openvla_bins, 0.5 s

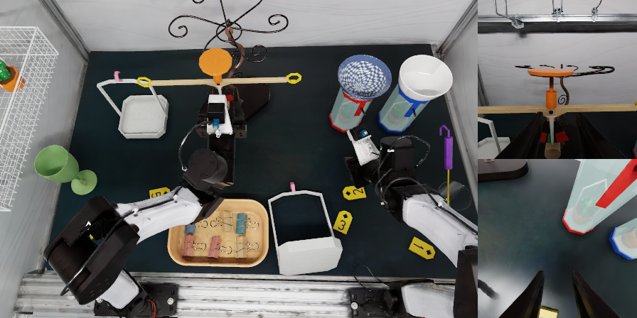R 303 -4 865, -16 -34 93, 91 -42 -1, 38. L -34 -139 710, 3 -98 18, 100 2 -6, 45. Camera 876, -7 -39 -92

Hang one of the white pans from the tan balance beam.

89 143 108 89 136 82 110 95 144 135 125 97 139 109
